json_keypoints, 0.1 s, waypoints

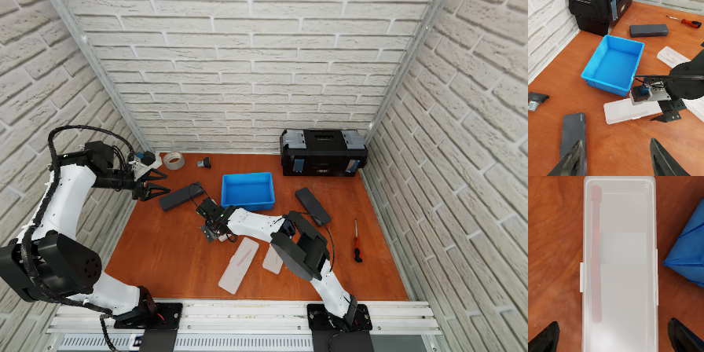R 302 120 41, 37 29 -88, 62 -79 0, 92. L 344 271 269, 34 -72 -60, -90 -43 0, 60. Camera -48 -57 800, 63 0 -78, 0 -100 1
{"right": {"points": [257.6, 85.4, 146.8, 267.8, 164.0, 40.8, 336.8, 76.0, 41.2]}, "left": {"points": [303.2, 357.5, 341.6, 307.9, 253.7, 269.3, 380.6, 288.2, 269.3]}}

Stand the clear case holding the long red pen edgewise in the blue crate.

{"right": {"points": [259.0, 85.1, 125.0, 266.7, 163.1, 17.9, 335.8, 73.4, 17.5]}, "left": {"points": [302.4, 357.4, 341.4, 308.0, 253.8, 269.2, 379.8, 288.2, 269.2]}}
